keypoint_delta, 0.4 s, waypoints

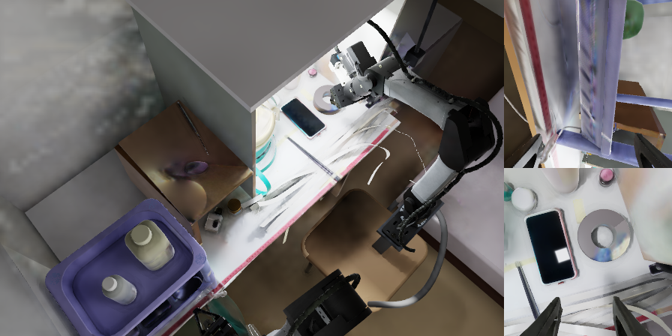R 262 985 713, -18 91 38, 90 0 43, 49. L -119 1055 106, -71 27 65, -18 -96 20, 85. Camera 1131, 0 90 44, 100 0 0

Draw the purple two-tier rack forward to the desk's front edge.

R500500500496500498504500502 L500497499500492501501501501
